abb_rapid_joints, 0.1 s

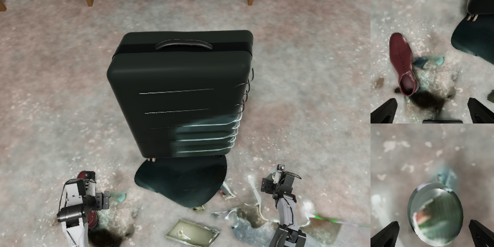R joints -20 98 58 -20 -4 -8, 387 -438 57, 50 -9 -86, -19 -98 -1, 92. L joints 13 76 98 -85 6 12, 269 366 300, 45 0 -90, 0 -100 0, 92. Camera 16 -13 1436, 46 1 -89, 0 -100 -1
T_ROB_R: MoveAbsJ [-19.6,97.5,58.1,-19.7,-4.3,-7.8], vmax, fine, tool0;
T_ROB_R: g_MoveTo 92.0;
T_ROB_L: MoveAbsJ [12.7,76.0,97.9,-85.1,6.1,11.7], vmax, fine, tool0;
T_ROB_L: g_MoveTo 92.0;

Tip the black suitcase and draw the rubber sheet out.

T_ROB_R: MoveAbsJ [-18.7,102.8,59.2,-12.9,-4.4,-7.5], vmax, fine, tool0;
T_ROB_R: g_MoveTo 80.6;
